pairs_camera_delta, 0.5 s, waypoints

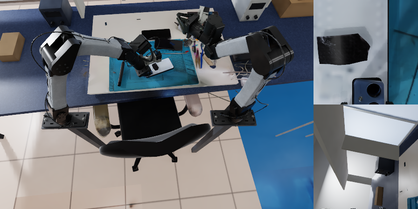R 103 -401 815, -70 -67 25, 12 24 96, 23. L -50 -172 937, 37 23 90, 38 85 -37, 36. Camera 815, 1 -40 -91

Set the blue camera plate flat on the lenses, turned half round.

R: position x=+0 y=+0 z=+0 grip=+1 | L: position x=+2 y=-28 z=-57 rotation rx=+3.3 ry=+4.5 rz=-2.0 grip=+18
